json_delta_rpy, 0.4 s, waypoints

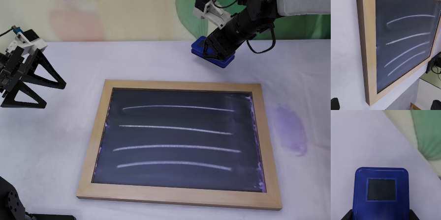R 455 -74 60, 36 42 -83, 78 -63 2, 54. L 238 273 134, -3 -71 -71, -2 -71 71, 93. Camera -72 14 534, 57 5 -82, 4 -100 -3

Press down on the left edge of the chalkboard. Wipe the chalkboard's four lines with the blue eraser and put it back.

{"right": {"position": {"x": 5.6, "y": 2.1, "z": 17.0}, "rotation": {"roll": 2.3, "pitch": -1.8, "yaw": 1.2}, "grip": 0.14}, "left": {"position": {"x": 0.2, "y": -0.6, "z": 2.1}, "rotation": {"roll": 0.0, "pitch": -0.6, "yaw": 0.2}, "grip": 1.00}}
